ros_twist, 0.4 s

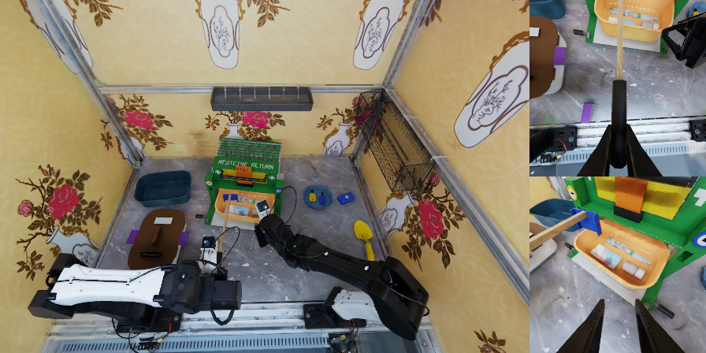R 276 -67 142, 73 36 -58, 45 -90 0, 40. L 85 70 197, 53 -7 -84, -5 -100 5, 18. Camera -130 -64 895, 64 -2 -77, -2 -100 1

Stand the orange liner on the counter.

right_twist: {linear: {x: 0.000, y: 0.000, z: 0.000}, angular: {x: 0.00, y: 0.00, z: 0.00}}
right_gripper: {position: 0.040}
left_twist: {linear: {x: 0.062, y: 0.068, z: -0.054}, angular: {x: 0.00, y: -0.08, z: 0.60}}
left_gripper: {position: 0.000}
